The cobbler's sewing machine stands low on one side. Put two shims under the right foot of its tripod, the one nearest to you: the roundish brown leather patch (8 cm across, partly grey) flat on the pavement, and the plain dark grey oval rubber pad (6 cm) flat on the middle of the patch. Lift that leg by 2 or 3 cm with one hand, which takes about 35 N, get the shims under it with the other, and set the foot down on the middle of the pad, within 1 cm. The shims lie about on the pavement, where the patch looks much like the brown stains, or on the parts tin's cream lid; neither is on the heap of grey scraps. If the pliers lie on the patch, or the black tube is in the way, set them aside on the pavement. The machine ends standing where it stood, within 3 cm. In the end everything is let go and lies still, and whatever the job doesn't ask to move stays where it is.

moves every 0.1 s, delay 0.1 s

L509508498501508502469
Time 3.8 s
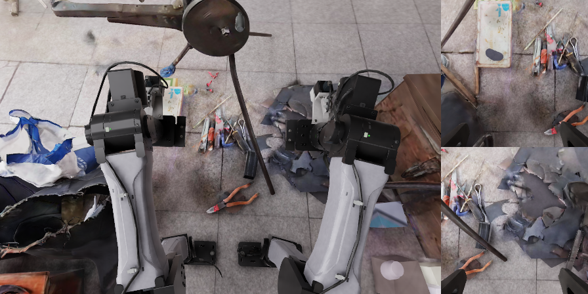C567 R552635316502589546600499498092 L465635321500589546600500499085

L518516496503517503469
L525524490503522504484
L528522487504525504500
L526515490505522503500
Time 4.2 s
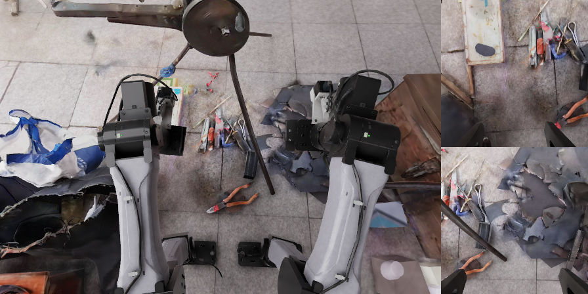C567 R552635316502589546600499498092 L471645316505590542598504481062

L525517491504521502500
L526522490503521502500
L526524487502521502500
L527524486501521501500
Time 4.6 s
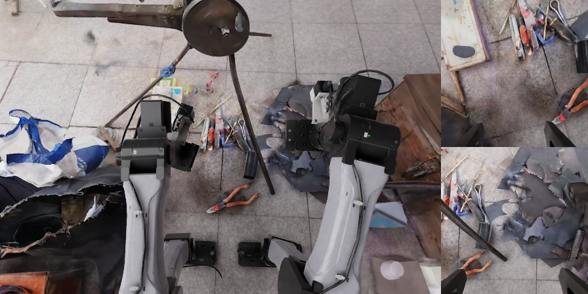C567 R552635316502589546600499498092 L477653311510591539593506464062

L527524487502521501500
L528525486501520501500
L529527485501520500500
L528526486501520500500
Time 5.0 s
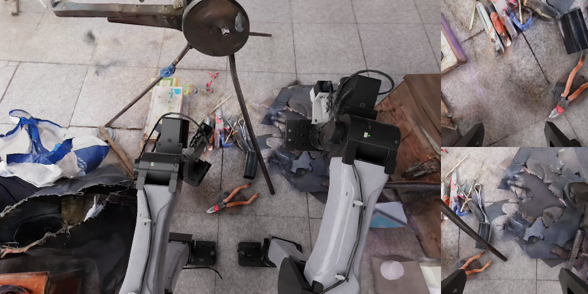C567 R552635316502589546600499498092 L485663304515593534584507446062

L527527486501519500500
L528527486500520500500
L529527486500520500500
L527525487500518500500
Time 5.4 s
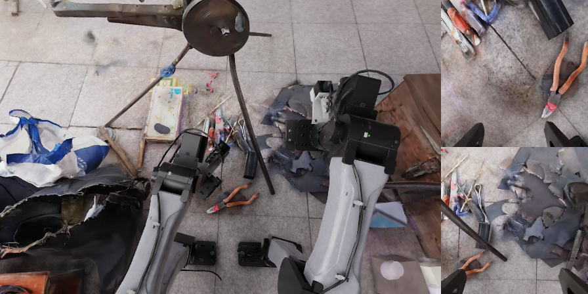C567 R552635316502589546600499498092 L493674298519594527571506430062

L528526487501518499500
L527526487501519499500
L526524488501518499500
L524527490501517499500
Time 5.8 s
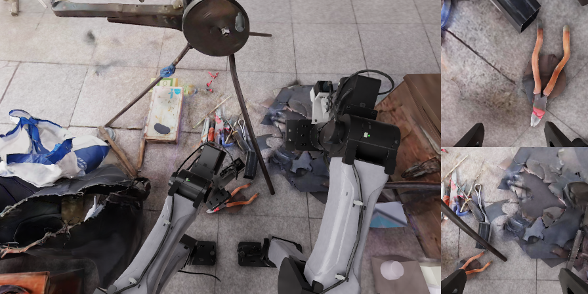C567 R552635316502589546600499498092 L502684291523595520554505416062

L524531492500515499500
L518526494500511499500
L510524492498507499500
L503520492498503499500
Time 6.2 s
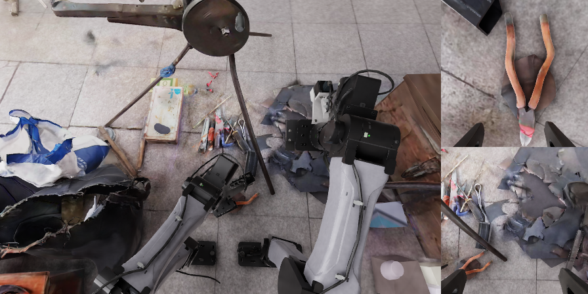C567 R552635316502589546600499498092 L505692288523596516546504411062

L500522488496502501500
L500520486495502501500
L501513491496501500500
L500511494
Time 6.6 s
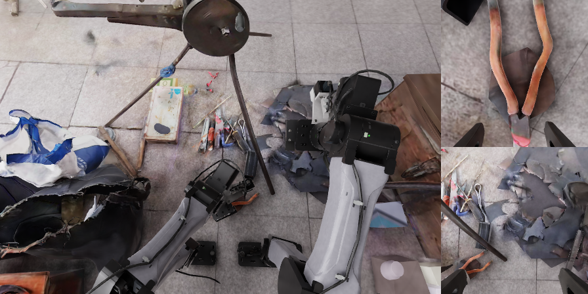C567 R552635316502589546600499498092 L504699284521597513544502410062

L500511495
L500512494
L500509495
L501508496
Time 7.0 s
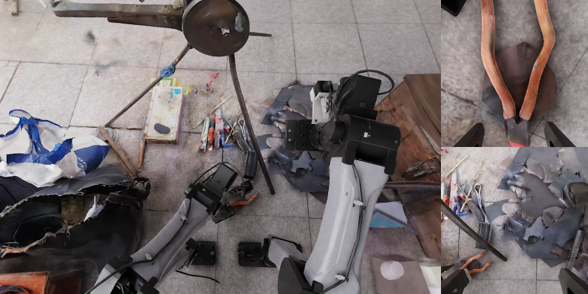C567 R552635316502589546600499498092 L504702284521597513544502410062

L501508496
L500510495
L500511495
L500508495
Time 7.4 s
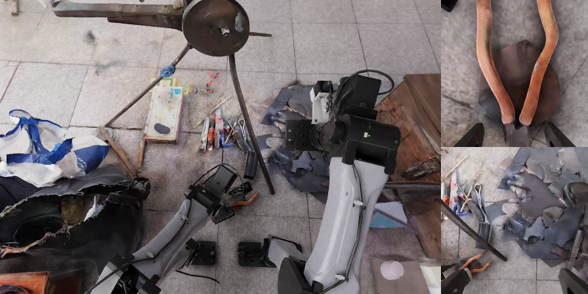C567 R552635316502589546600499498092 L504704283521597513544502410062

L501505496
L501502496
L501502496
L501502496
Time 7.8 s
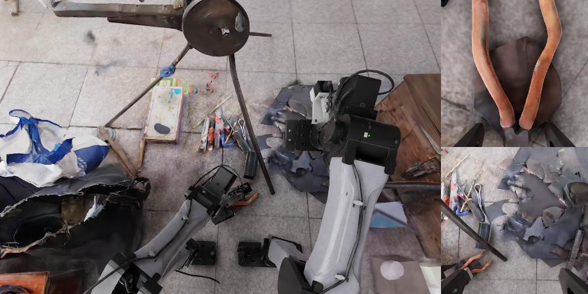C567 R552635316502589546600499498092 L503705283521597513544502410062

L501502496
L501502496
L501502497
L501502497
L502501497
L502501497
L502501497
L501501498
L501500498
L501500498
L502500497
L502500497
L502500497
L501500498
L501500498
L501500498
L502500497
L502500497
L502501498
L501500498
L501500498
L501497498
L501494498
L501494498
L501494498
L502494498499500499460
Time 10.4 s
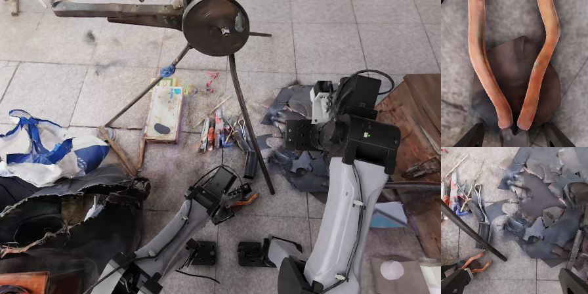C567 R552635316502589546600499498092 L504705283522597512544501410062

L502494499499500499460
L501495498499500499464
L501497498499499500481
L501497498499500499482
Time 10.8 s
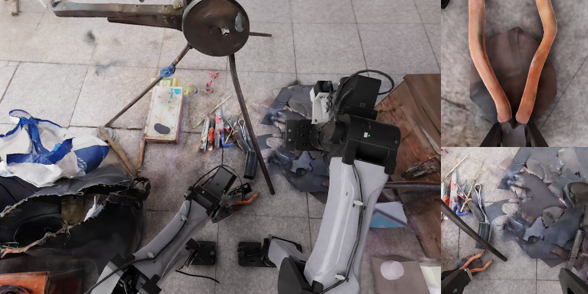C567 R552635316502589546600499498092 L504704283522597513544502410027

L501497499499500499482
L495484498499498500490
L490471496499497500490
L478466500500496499490
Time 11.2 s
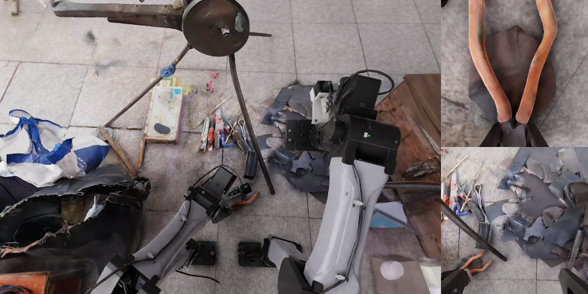C567 R552635316502589546600499498092 L502703282521597511545500411027

L468467505500495499490
L468477504
L471487510499497500490
L474493518500496499490
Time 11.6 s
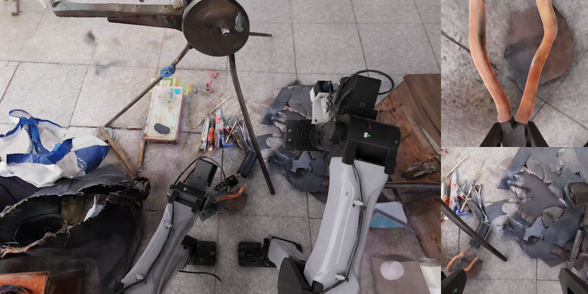C567 R552635316502589546600499498092 L492696285520597514555501416027

L481494519501496499490
L486499525502494499490
L491500529504493498490
L490501535505490498490
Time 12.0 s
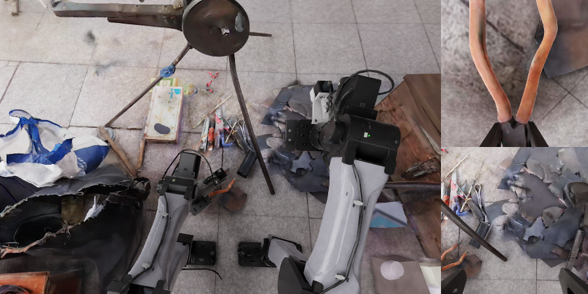C567 R552635316502589546600499498092 L485699290517598510564497424027

L493498534507492498490
L496498531507495498490
L497500527507497498490
L497502523506497499490
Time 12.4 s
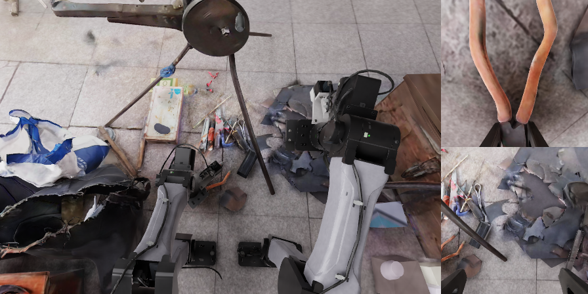C567 R552635316502589546600499498092 L483702295517598512568497427027

L497501521506498499490
L498501518505499498490
L498503513504499499490
L499505510503499499490
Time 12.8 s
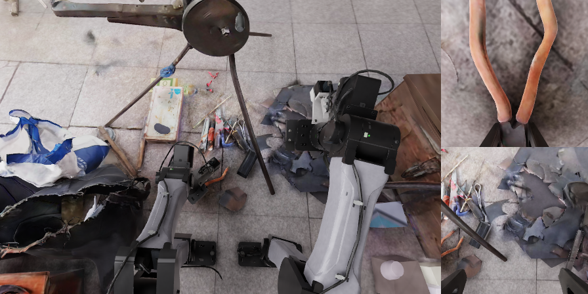C567 R552635316502589546600499498092 L482703298517597515569499428027

L501506508503500499490
L501507505
L501505503
L501504502
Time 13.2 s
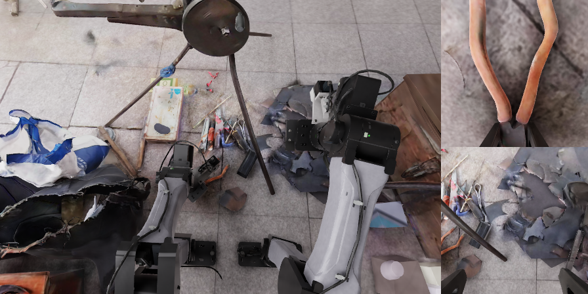C567 R552635316502589546600499498092 L483704300517597517569501428027

L500503501500500499524
L501503500500500499524
L501503500500500499518
L500503499
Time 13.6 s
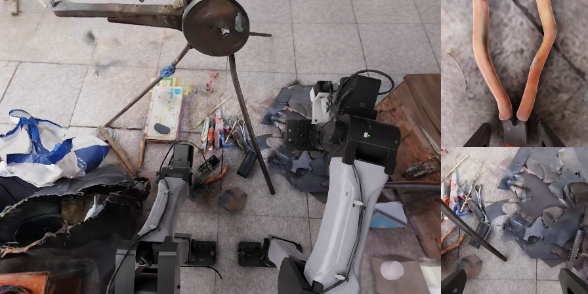C567 R552635316502589546600499498092 L483704301517597518569502428049

L500503498
L500503497
L500503497
L500503497
L500503497
L500503497
L500503498
L500502499
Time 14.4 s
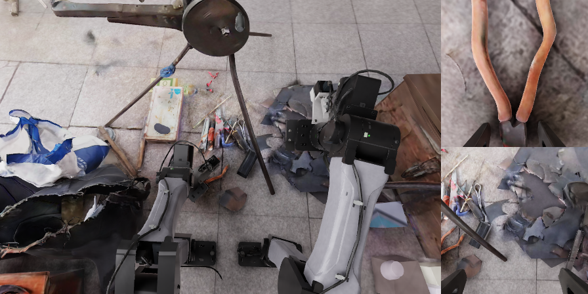C567 R552635316502589546600499498092 L483705300518597518569501428049

hold
hold
hold
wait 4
R496503502501494502460 L500485500
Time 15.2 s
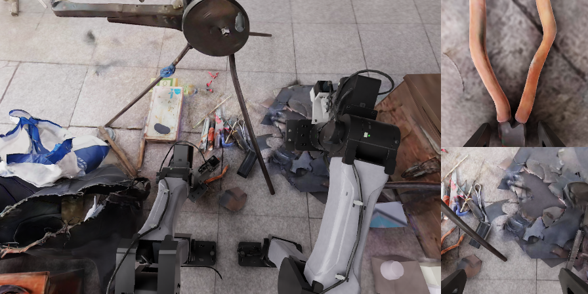C567 R552635316502589546600499498092 L483705300518597518569500428049

R493506503503489503460 L500470500
R489509505504484505473 L500457501
R488511504504481506493 L491456514501502499540
R487510503505479507500 L483464520498505499540
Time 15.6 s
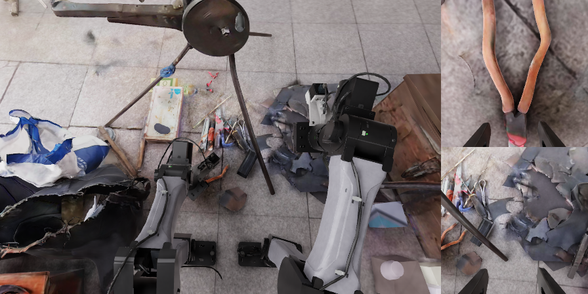C567 R551639317494589544600503508046 L482696303518596521570502428068

R486511501505479507500 L478475521495507499524
R486512499505479508500 L481480524497508498500
R486512498505480508500 L485479526500506498500
R487512498505480508500 L486477531502504498500
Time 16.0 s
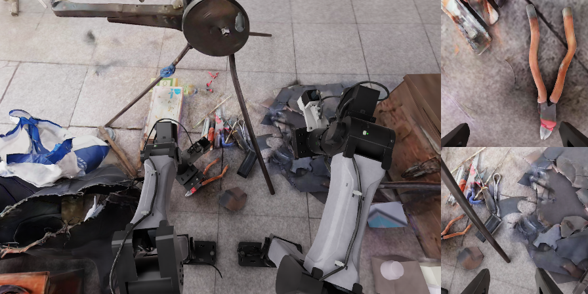C567 R549645316481589542597510524046 L475691313520596518569500428092

R487509499505483507500 L490480525502503498500
R487511498504482508500 L488481527505499496500
R487515497503481509500 L486481527507495494500
R488519496501480509500 L484480532509492493500
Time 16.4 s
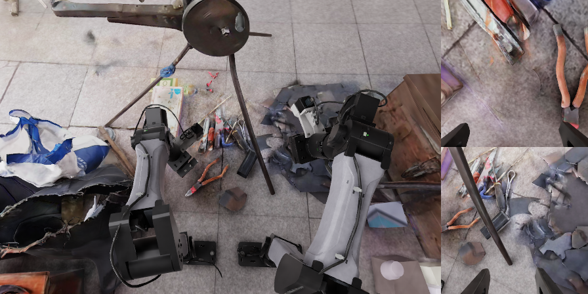C567 R547649315470586540591514539046 L470687322522595523571500430092

R487522496500479510500 L480480538511490492500
R486523495500478511500 L477481540512488492500
R485521493500479511500 L476482540513487492500
R485524493500477512500 L473484541513486492500
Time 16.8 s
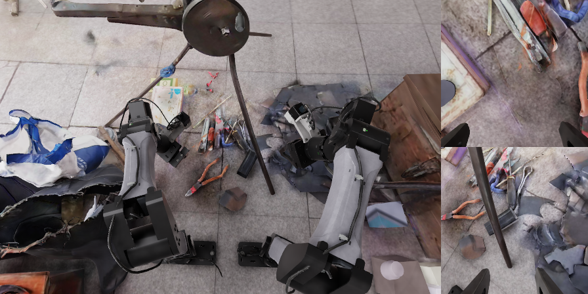C567 R545657315458585533582520554046 L463685331526591532579499439092

R484527494500475513500 L471485542513485492500
R486521494500480512500 L477487536511489494500
R486524499501483511500 L481489536513488493500
R486525504503485509500 L484490537515488492500
